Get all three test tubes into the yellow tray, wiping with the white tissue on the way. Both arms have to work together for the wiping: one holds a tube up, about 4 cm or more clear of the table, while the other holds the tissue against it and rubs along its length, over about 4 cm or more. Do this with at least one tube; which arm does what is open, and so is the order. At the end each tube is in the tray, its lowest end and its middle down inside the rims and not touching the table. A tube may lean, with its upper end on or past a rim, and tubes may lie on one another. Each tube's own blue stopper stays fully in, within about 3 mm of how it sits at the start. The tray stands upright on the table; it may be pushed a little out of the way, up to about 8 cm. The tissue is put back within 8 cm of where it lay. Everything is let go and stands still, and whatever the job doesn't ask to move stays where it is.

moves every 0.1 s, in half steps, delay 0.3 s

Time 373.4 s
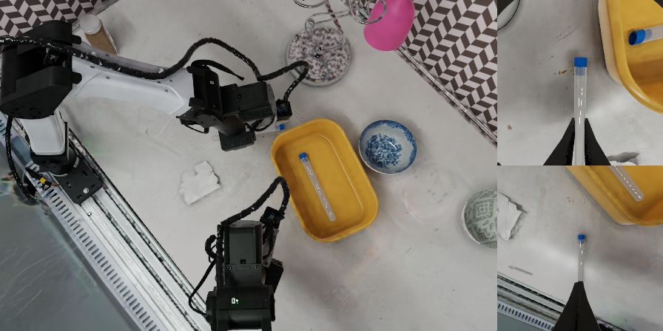C576 R503704257511596527592500462000 L499718325527596509519504402013

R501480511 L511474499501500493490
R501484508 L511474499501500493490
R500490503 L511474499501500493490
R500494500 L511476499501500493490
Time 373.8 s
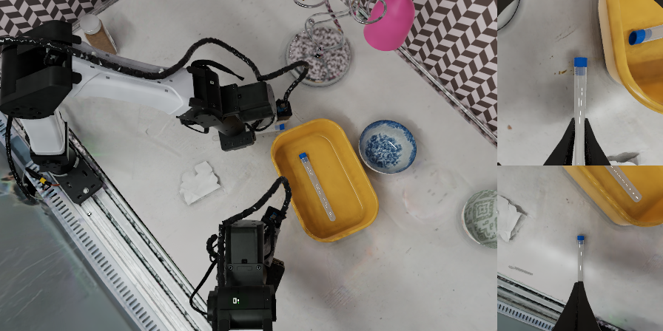C576 R503703258511595528592501462000 L499718325527596509519504402013

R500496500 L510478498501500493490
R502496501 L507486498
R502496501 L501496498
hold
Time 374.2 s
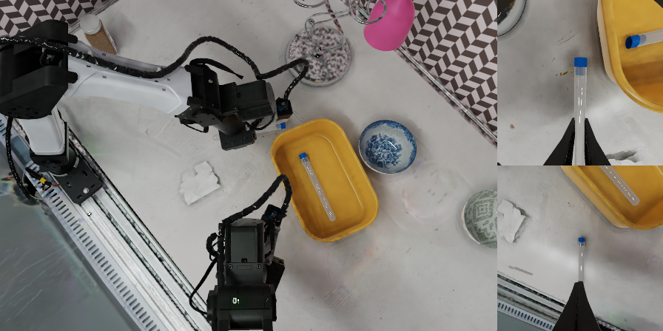C576 R503702258511595529592501462000 L500716325529595510519504402013

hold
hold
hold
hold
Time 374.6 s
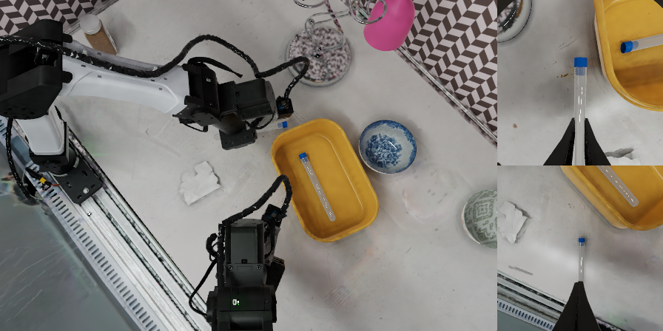C576 R503702258511595529592501462000 L500715325530595510519504402013

R495530493498502499538
R492558488498504499538
R491570482497506497523
R491578482497506497500
R492568491500506497500
R494566495501506498500
R495554496500506497500
